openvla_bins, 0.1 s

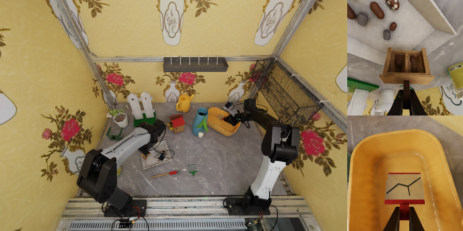R 371 26 912, -44 13 89, 75 -50 44, 12. L -167 192 749, -34 47 81, -54 61 -58, 8. Camera 802, -1 -64 -77

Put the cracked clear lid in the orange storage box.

128 130 130 128 127 128 0 129 129 127 130 127 132 0
